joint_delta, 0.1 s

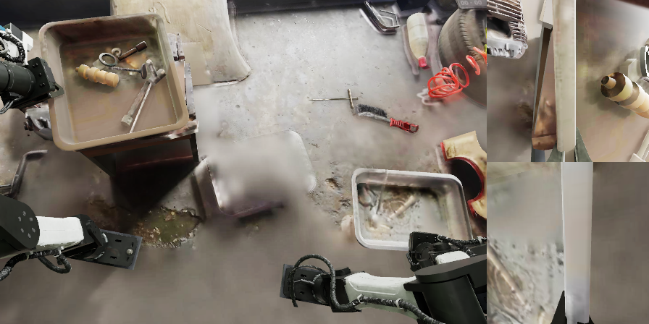R joints -65 98 35 -4 -8 22, 156 -563 209, 29 -28 -91, -96 -12 -27, 6. L joints 30 85 82 -70 19 -2, 296 397 447, 40 -14 -91, 43 -85 32, 6. Camera 21 0 1057, 31 -4 -95, 18 -98 10

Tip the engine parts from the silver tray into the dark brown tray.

R472599483551434513494 L510519510492612517494
